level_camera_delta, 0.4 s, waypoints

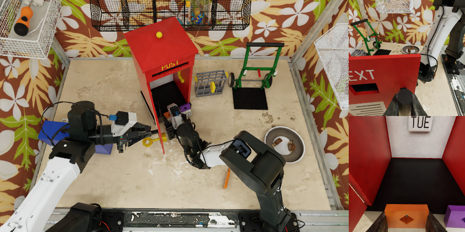R -30 791 401, -44 28 85, 89 0 46, 46. L -91 599 252, 96 21 17, 17 0 -99, 17. Camera 855, -1 89 45, 100 2 0

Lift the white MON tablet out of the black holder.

R505512507501504500495 L500500500500500500495
